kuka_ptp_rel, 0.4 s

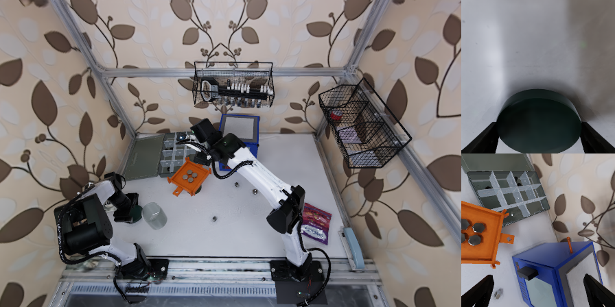R joints 48 117 130 -57 17 -37, 391 58 303, 68 33 -66, 74 -33 59, 94. L joints 25 91 51 -51 0 -68, 224 409 21, -1 -2 -100, 100 5 -1, 82. Camera -127 -61 895, 63 2 -78, 1 -100 -2

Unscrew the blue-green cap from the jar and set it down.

R: PTP_REL {A1 -4.00, A2 0.92, A3 1.39, A4 -3.72, A5 2.76, A6 -6.33}
R: GRIP(94.0)
L: PTP_REL {A1 0.08, A2 -0.02, A3 -0.09, A4 -0.05, A5 -0.47, A6 -0.17}
L: GRIP(41.3)
